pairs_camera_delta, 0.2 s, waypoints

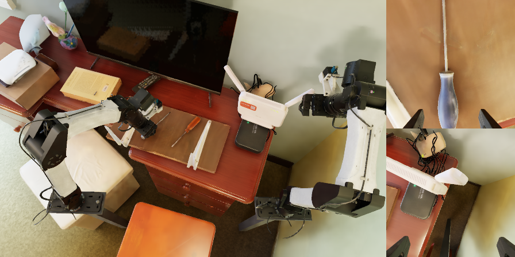R 405 -66 782, -1 2 100, 100 5 1, 95. L -191 1 1004, 16 29 94, 76 58 -31, 61. Camera 962, 1 -47 -88

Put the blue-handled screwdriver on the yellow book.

R: position x=+0 y=+0 z=+0 | L: position x=-1 y=+2 z=+2 rotation rx=-0.1 ry=-0.4 rz=+0.3 grip=-1
